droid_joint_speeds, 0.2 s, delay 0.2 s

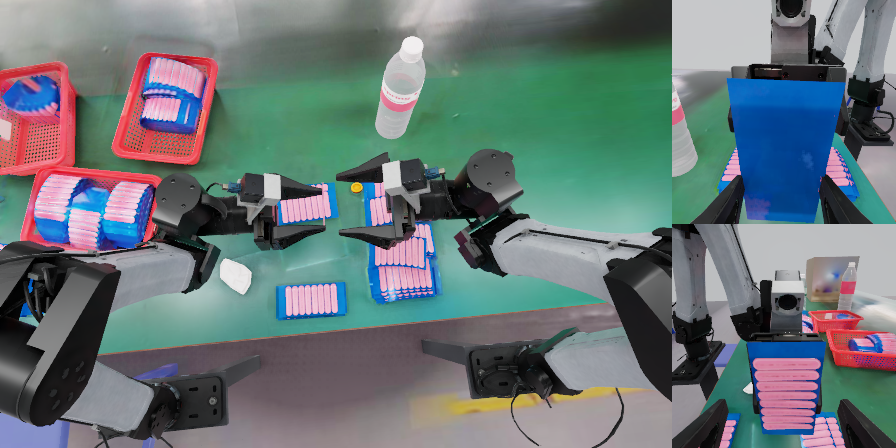R joints 26 98 32 65 -62 -1, 265 -19 182, 5 100 0, 100 -5 -2, 80. L joints -23 108 33 73 68 0, 270 25 149, -2 -100 -1, -100 2 2, 56. Camera 101 12 700, 25 -2 -97, -10 -100 0

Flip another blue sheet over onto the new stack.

[0.01, 0.02, 0.00, 0.02, 0.01, 0.00, 0.15, -0.01, 0.00, 0.00, 0.00, -0.01, 0.00, 0.46]
